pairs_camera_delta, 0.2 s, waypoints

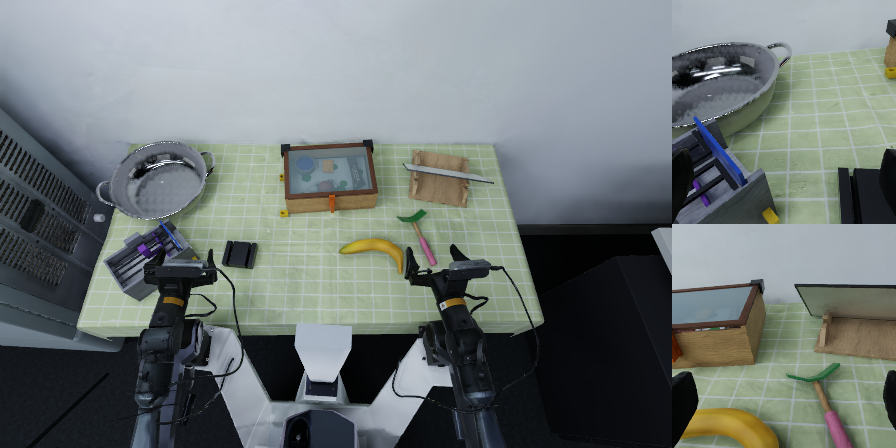R 227 65 831, -13 -76 64, 99 -5 15, 100. L -350 71 828, -7 -69 72, 99 4 13, 100. Camera 938, 2 -46 -89

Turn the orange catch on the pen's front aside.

R: position x=-4 y=-3 z=+0 rotation rx=-2.7 ry=-0.8 rz=-0.7 grip=-40 | L: position x=-4 y=+0 z=+0 rotation rx=-1.7 ry=-0.2 rz=-1.5 grip=-35
